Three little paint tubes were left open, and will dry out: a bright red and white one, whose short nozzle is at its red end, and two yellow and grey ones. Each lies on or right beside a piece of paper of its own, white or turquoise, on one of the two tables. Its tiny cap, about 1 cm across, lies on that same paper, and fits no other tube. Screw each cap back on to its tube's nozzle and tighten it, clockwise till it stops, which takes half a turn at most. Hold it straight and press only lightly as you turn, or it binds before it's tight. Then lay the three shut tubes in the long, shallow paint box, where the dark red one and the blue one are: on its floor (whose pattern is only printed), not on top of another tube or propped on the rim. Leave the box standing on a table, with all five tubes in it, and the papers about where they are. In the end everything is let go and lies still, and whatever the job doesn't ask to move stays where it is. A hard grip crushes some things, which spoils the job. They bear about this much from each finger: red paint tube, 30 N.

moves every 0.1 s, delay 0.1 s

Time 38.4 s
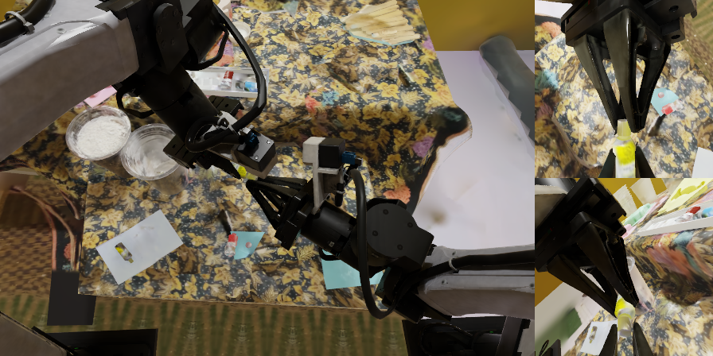C567 R495606297417504556541572556011 L491606300546585474443506418013

R501499503437502545500 L504494499
R502500504437502544500 L504494499
R502500505438502544500 L503494499
R502501505438502543500 L503494499
R502502505455502531500 L503494499
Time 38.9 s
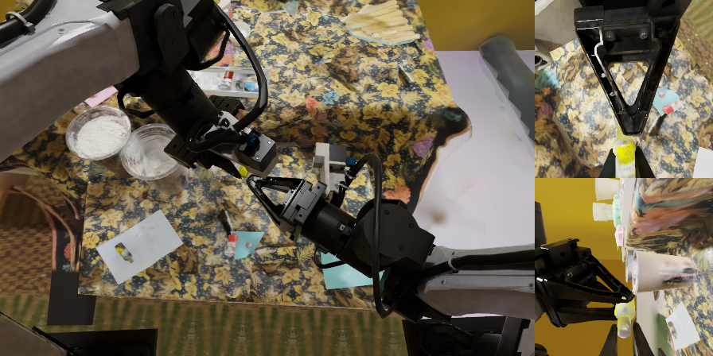C567 R495604296417503555494599486011 L491607300546585475443507418013

R502503504472502519500 L503493499
R502503504486502510500 L503493499
R502504504492502505500 L504493499
R502504504496502502500 L503493499
R502504504498502501500 L503493499
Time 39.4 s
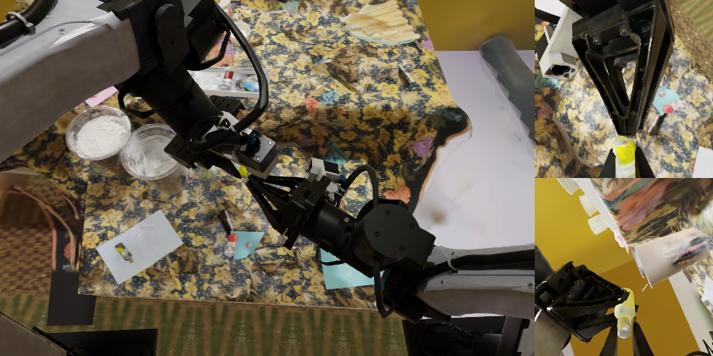C567 R495604296416502555479591463011 L492607300545586475443507418013

R502504504 L503493499
R502504504 L503493499
R502504504 L501493501
R502504504 L500493502501499499500
R502504504 L499493503
R502504504498502500500 L498494504
R502504504 L497493504501498499500
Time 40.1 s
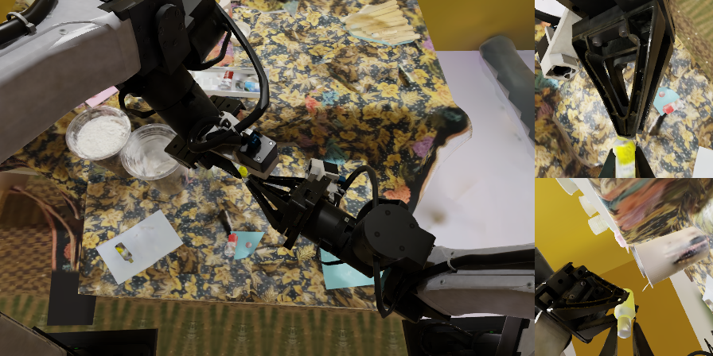C567 R495604296416502555478590463011 L492607300545586475443507418013

R502504504 L497493505
R501504503 L496493505
R501503503 L496493506
R501504503 L496493505
R501503503 L496493506
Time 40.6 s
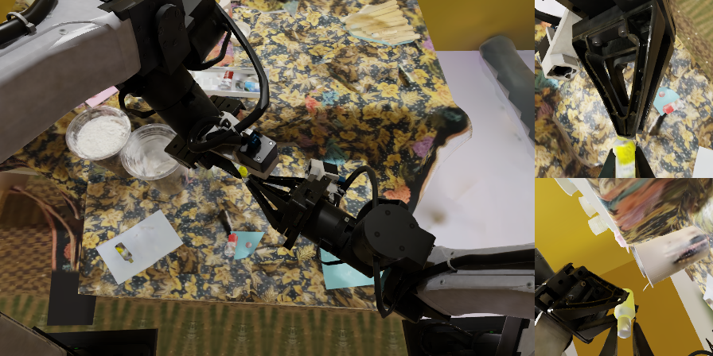C567 R495604296416502555478590462011 L492607300545586475443507418013

R501503503 L496493506
R501503503 L496493506
R501504502 L497495505
R502506501 L498496504
R502506500 L499497503
R502506500 L499497502
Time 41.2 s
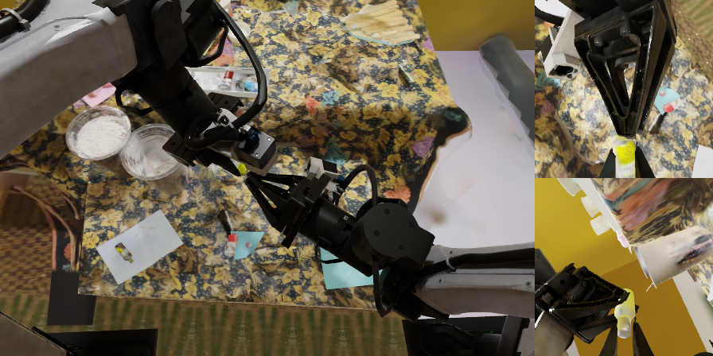C567 R494603297417501556476590463011 L491606300546585476443507418013

R502507500 L500498501
R502507500
R502507499
R502508499
R502508499516501487500 L502500499
R502508499533501475500 L504501498499501500500
R502508499548501464500 L506502497499502500500
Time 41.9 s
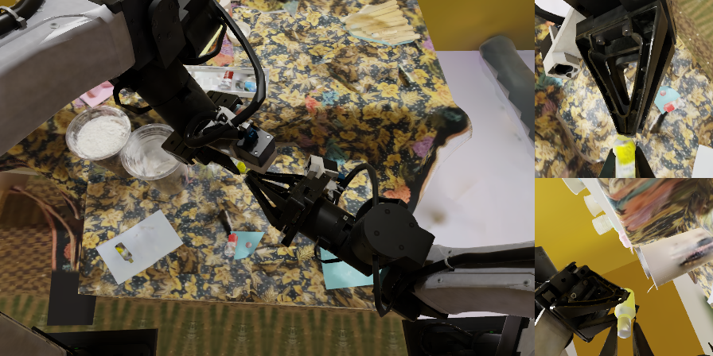C567 R494602297417500556479593469011 L491605301546585476444507418013

R502508499555501458500 L508503496
R502508499559501455500 L507503495
R502507498561500454500 L506503495499503500500
R502506498562500454500 L506503495
R501505498562500454500 L506503494
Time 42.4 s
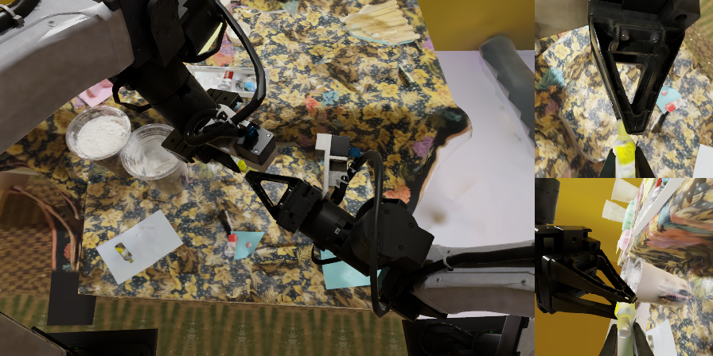C567 R495603298418500558528587540011 L491604301547585477444508418013

R501505497562499454500 L506503494
R501505497562499453500 L505503493
R501504496563499453500 L505502493
R500502496563498454500 L505502493
R500502495563498454500 L505501493502507498500
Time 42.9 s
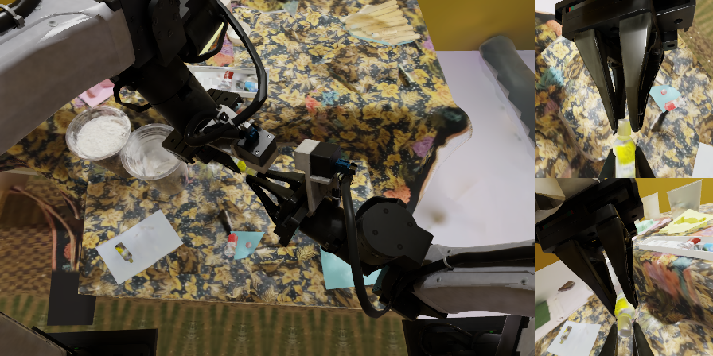C567 R496604299419500559558514580011 L491605301546586477443508418013

R499502495562498454500 L505501492505513496500
R499502494562497454500 L504501492506511500500
R499502494562497454500 L504501492506506505500
R499501494562497454500 L503500491501496507500
R499500494563497454500 L503499491495488506500
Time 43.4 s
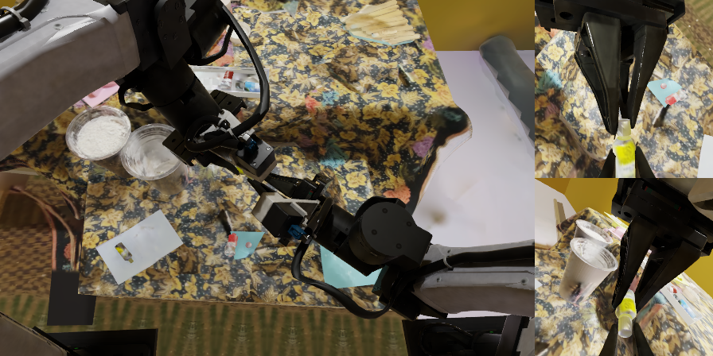C567 R496605300419501559541430558011 L491606301540589478437510423013

R498499494563497455500 L504498492491485502500
R498498493563496455500 L504498492489485498500
R498500493562496454500 L503500493488489494500
R497501492562496454500 L504501492486492490500
R497501491545496466500 L505501492490499488500
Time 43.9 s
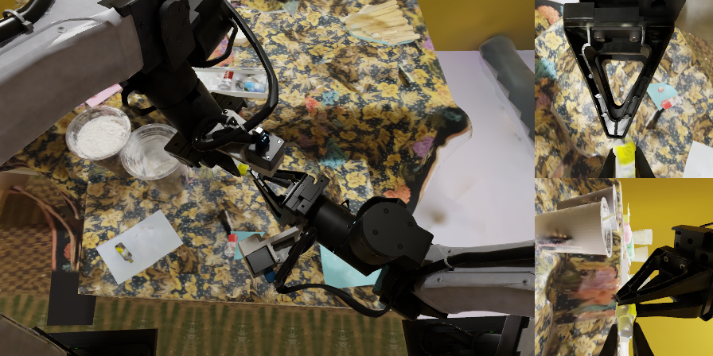C567 R497603300419499559493401490011 L491606300542588477447503415013

R497504492528496478500 L505502492493505487500
R498505493514496487500 L505503491499512488500
R498507493507496492500 L505503491503517489500
R497507492503496494500 L505503491503512495500
R498507493501497495500 L504503491501505501500
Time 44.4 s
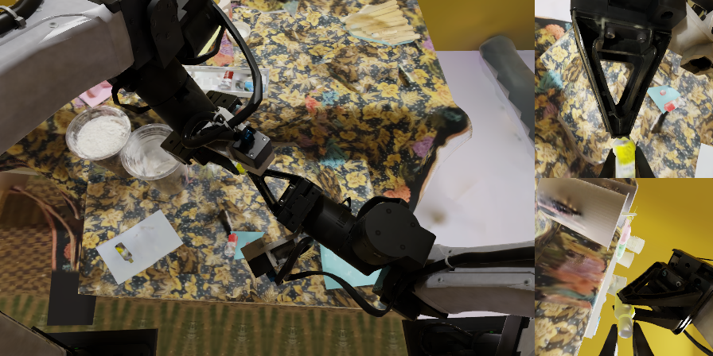C567 R496602300419498558478408467011 L491605301547585475439511422013

R498507493501497496500 L504503491497498503500
R499506494501497497500 L504503491495494503500
R499506494500497497500 L505501492495495501500
R499506494500497497500 L505501492496497500500
R498506493500497497500 L505501492497499500500
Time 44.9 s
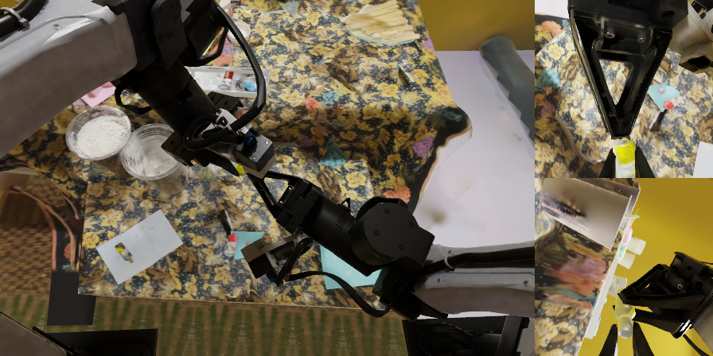C567 R496602300419499558477408467011 L491606300545586476441508419013

R498506493500497497500 L505501492
R498506493500497497500 L505501492
R499506494500497497500 L505501492
R499506494500497497500 L505501492
R499505494500497497500 L505501492
R498505494485497508500 L504501492
R498505494469496520500 L504502491
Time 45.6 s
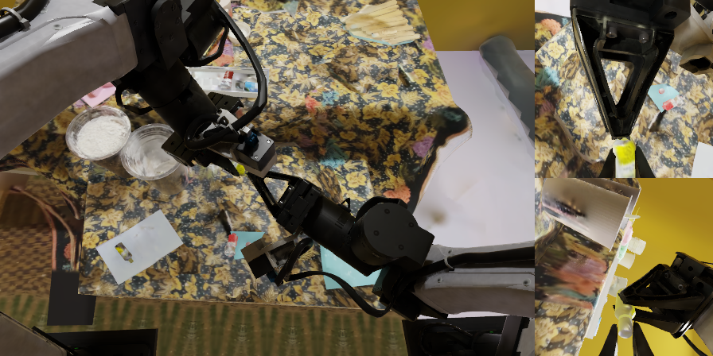C567 R496602300419499558478408469011 L491606300544586476442507419013

R498505494456496529500 L504501491
R498505493449496534500 L503500492497500499500
R498504493446496537500 L504499492497500498500
R498503493444496539500 L504498493
R498502493443496539500 L504498493
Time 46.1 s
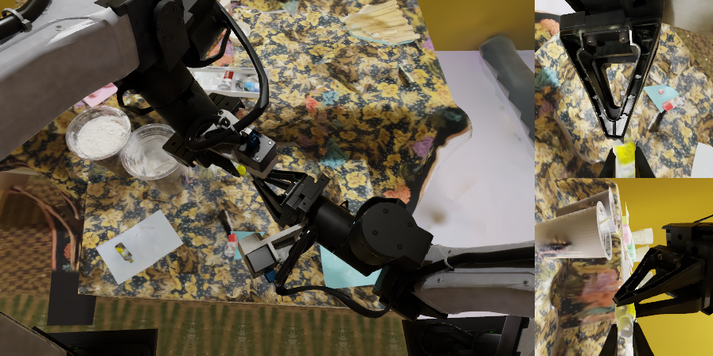C567 R496604300419500559517404524011 L491606300544586476442507419013

R498502493443496540500 L504497494
R498501493443496540500 L504497495
R498500493443496540500 L504497496
R498500494443497541500 L504497497
R499500494443497541500 L505497498
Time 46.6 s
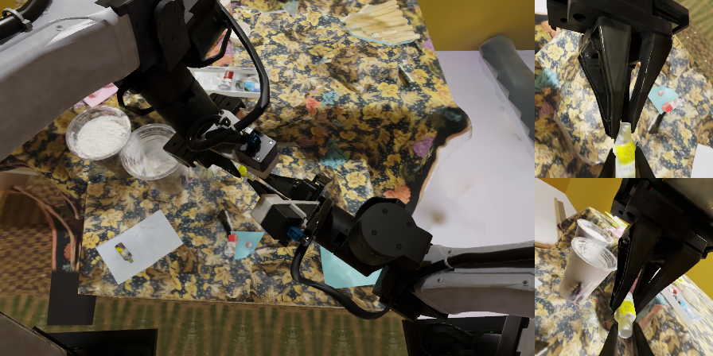C567 R496605299419501559553457574011 L491605300545586475442507419013

R499500495443497541500 L505498498
R499501495443497540500 L505499498
R500500500500500500500 L500500500500500500500
R500500500500500500500
R500500500505500497500
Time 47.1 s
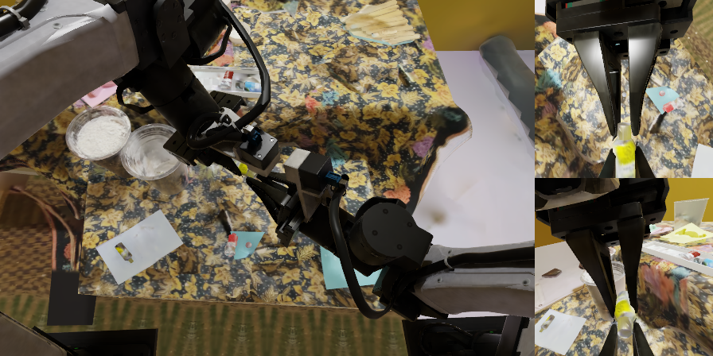C567 R496605299419501559558505581011 L492605300545586476442507419013

hold
hold
hold
hold
R500500500490500507500 L500502502
R500500500481500514500 L499503504500499500500
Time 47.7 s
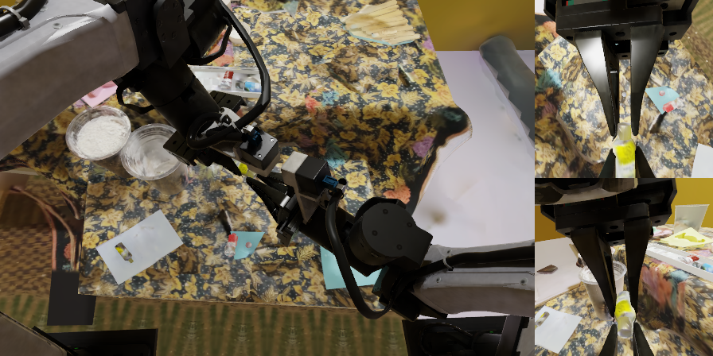C567 R496605299419501559558507581011 L492605300545586476442507419013

R500500500473500519500 L498503505
R500500500469500522500 L497503506
R500500500466500524500 L497504507500498500500
R501500500465500525500 L496504507
R501500501465500525500 L496505507
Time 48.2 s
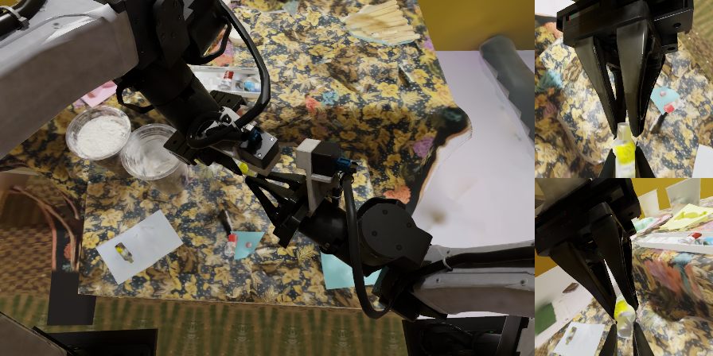C567 R495605298419501558553542574011 L492605300545586476442508419013

R501500501465500525500 L495505508
R501500500474500518500 L495505507
R501501501483500512500 L495505507
R501501501491500507500 L495506506
R502501501494501504500 L495506507
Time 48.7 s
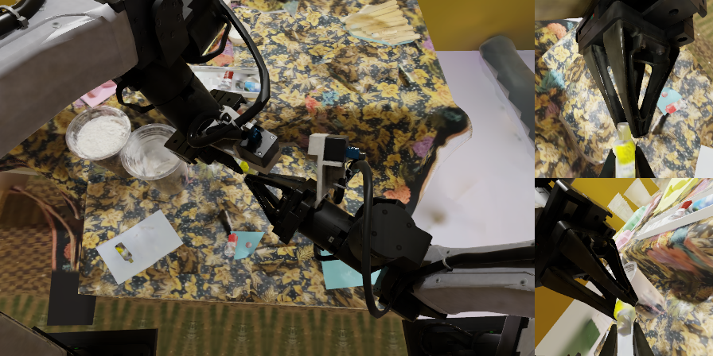C567 R495604298419501558540573555011 L492605301546585476443508418013

R502501501496501502500 L495505506
R502500501 L495504505
L496504504
L496503503
L496503503
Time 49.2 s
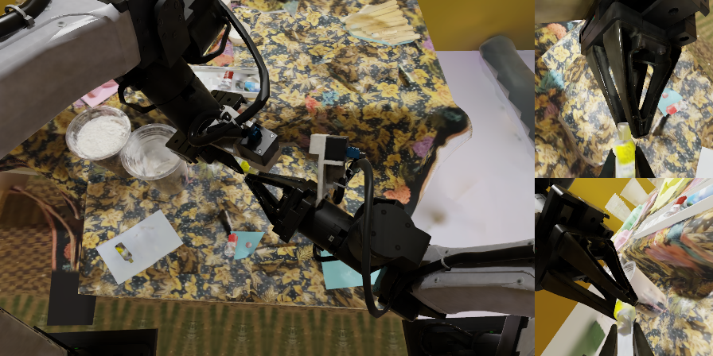C567 R495605298419502558539576552011 L492605301547585475443508418013

R501498500 L496502503
R501498500 L496502503
R501498500 L496502503
R501498500 L496501503
R501498500 L496501502
R501498500501500500516 L497501502
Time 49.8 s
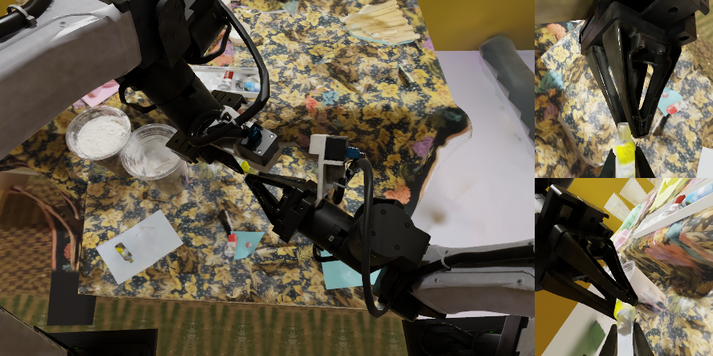C567 R495605298419502558539576552011 L492605301547585475443508418013

R501499500501500500516 L497502502
R500496499501499501508 L497502501
R497495496502497501500 L499502498
R497495495502497501500 L500502497
R497495495502497501500 L501501498
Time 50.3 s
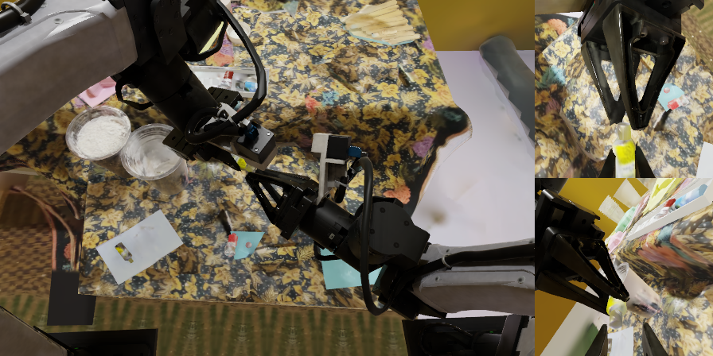C567 R496606300421503561541576550026 L491605302546586477443508418013

R498496495502497501500 L501501497
R499496495 L501501498
R504498492 L501501498
R508498491
R513496488 L502497510498495500500
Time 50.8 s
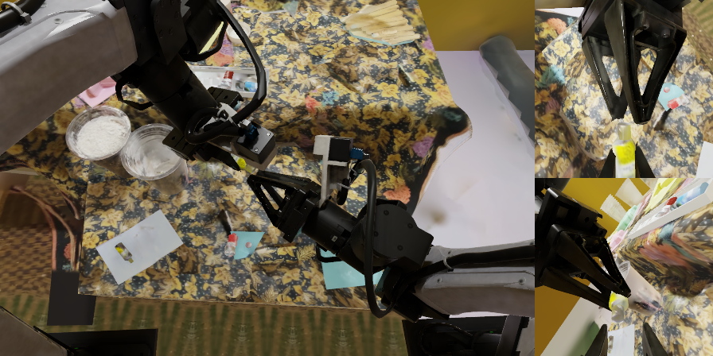C567 R498606298420503560541576551026 L491605302546586477443508418013

R516495486 L504493522498491500500
R507500490501499497500 L507490535498487500500
R496505496501498494500 L506491542497484500500
R490508499502497492500 L504493540497483500500
R484508498503495489500 L502494540496482499500
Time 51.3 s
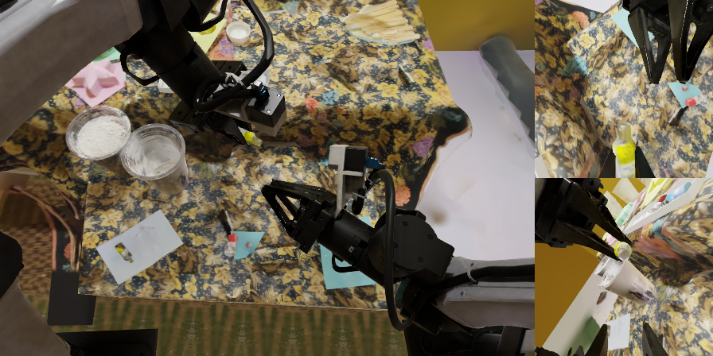C567 R502609295420508559544574550026 L493601315549586484454509411013

R479509498504492487500 L501493541496481499500
R478502497505492489500 L501495537496483499500
R478499495506490490509 L500496538495482498500
R479500493506489488509 L498496539495481498500
R482496494506490491505 L498498533495484498500
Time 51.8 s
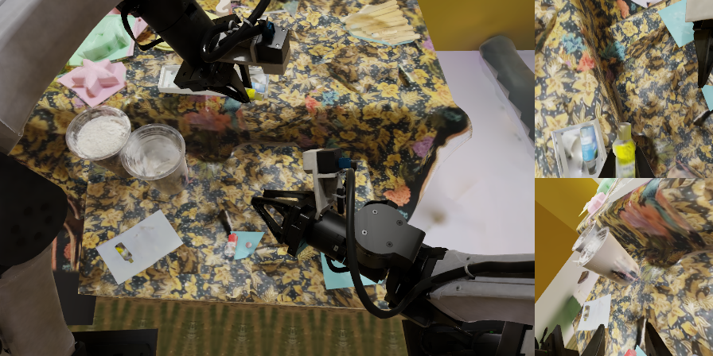C567 R498618294419528552556564553034 L493597330552585493475508404013

R482493492507488490500 L496500534495482497500
R483495490507487487500 L495500537495481496500
R485491492506489492500 L496501529495485497500
R485487491507488492500 L497503516495490498500
R487491490507487489500 L501504506496495498500
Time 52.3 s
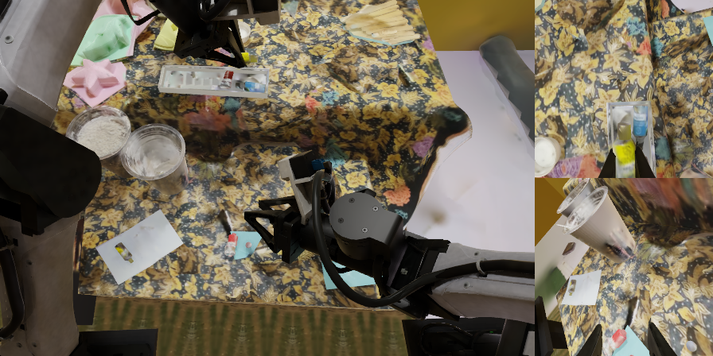C567 R496623290420543542560552561035 L491596342554584501494505400013

R487490489507485486500 L502503502497498498500
R487487489508484486500 L502503502
R487484491509484486500 L502503502
R488482492509484486500 L501504502
R488483494509484486500 L500503501
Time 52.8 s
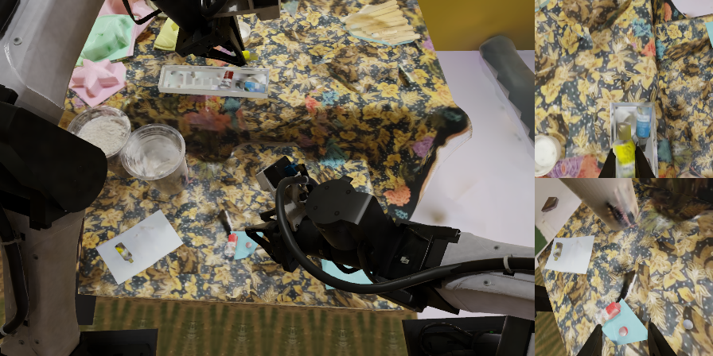C567 R497626285429564529561535571035 L491596342555583500496503400013

R488482495509484486500
R487483497508484486500
R486485498507484485500
R486490500506485484500
R487498501505485482500
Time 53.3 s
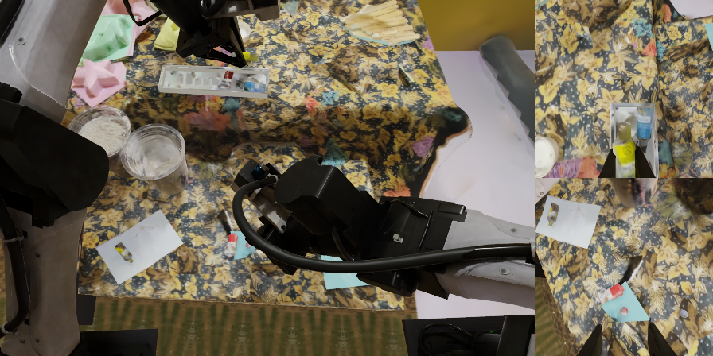C567 R497623283443580519553518583035 L491597342556583500496503400013

R488502501504485481500
R487503503505486481500
R487504504504486482500
R487506504503486481500
R488508503502485481500
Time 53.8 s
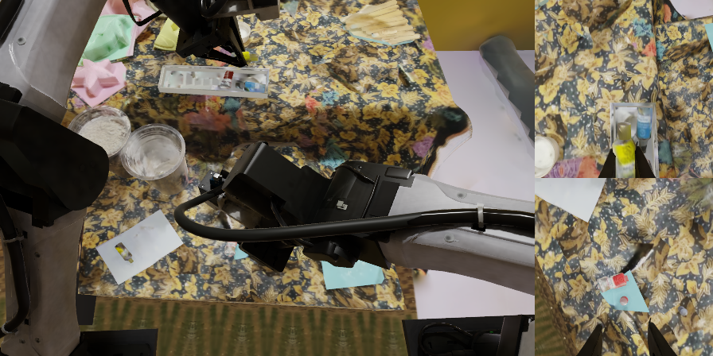C567 R496625281466593510542506591035 L491597342556583500496503400013

R488510503502485482500
R489507503502489488500
R491507502501489490500
R493506501500489489500
R493508500500489488500
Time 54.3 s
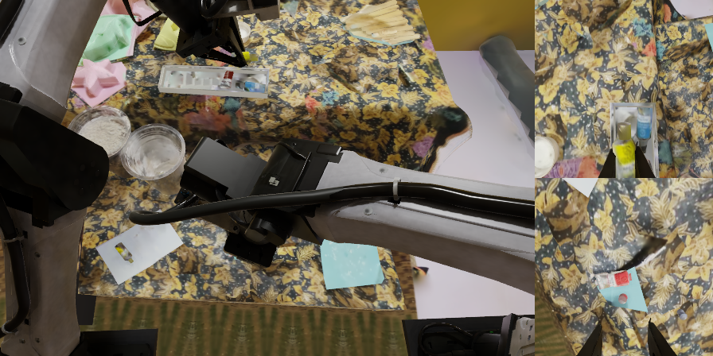C567 R495627281484599504529501596035 L491597342556583500496503400013

R494508498499489488500
R497507496498488487500
R497505497498489489500
R495504499500491493500
R494504501501494497500
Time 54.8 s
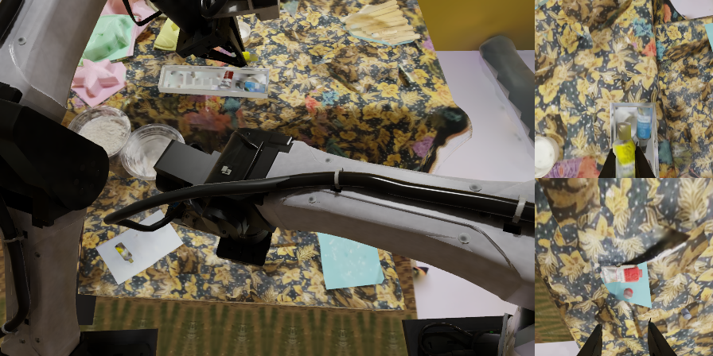C567 R495629280499600498519502598035 L491597342556583500496503400013

R495503501501496498500
R496503501501497498500
R495503501501497498500
R496504501501498498500
R497504500
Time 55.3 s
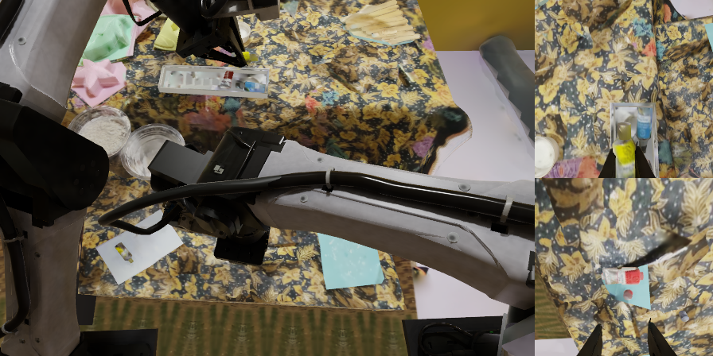C567 R494629280499600499516501599035 L491597342556583500496503400013

R499502500
hold
hold
hold
hold
